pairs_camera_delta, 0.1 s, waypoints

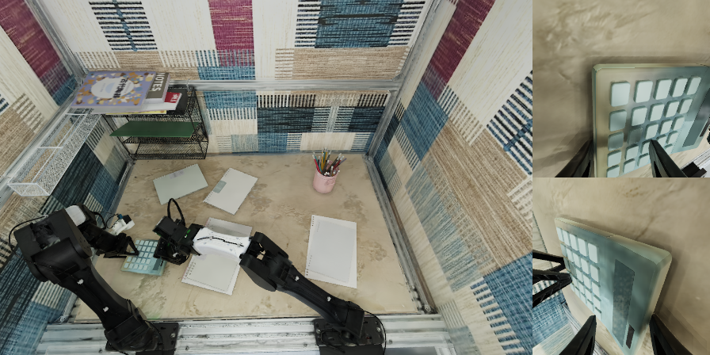R -366 280 902, -65 47 60, 76 43 48, 50. L -488 274 914, 43 60 68, 90 -25 -36, 51. Camera 905, 0 -63 -78

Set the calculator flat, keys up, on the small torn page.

R: position x=-12 y=-23 z=-28 rotation rx=+1.4 ry=-4.1 rz=+2.5 grip=-1 | L: position x=+23 y=-11 z=-13 rotation rx=+0.1 ry=+4.5 rz=-4.4 grip=-1
